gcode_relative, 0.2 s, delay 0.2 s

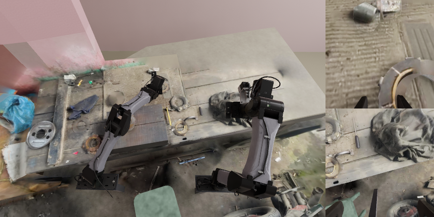R 270 -362 299, 44 -2 -90, -4 -100 0, 92. L 603 34 19, 74 4 -67, 5 -100 -1, 36. Camera -95 -46 976, 48 2 -87, 2 -100 -1

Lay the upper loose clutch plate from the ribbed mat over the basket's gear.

T1 G91 G1 X0.0 Y0.0 Z0.0 A0.0 B0.0 C0.0 S92.0
T2 G91 G1 X0.3 Y0.6 Z0.0 A0.0 B-0.2 C0.1 S31.9
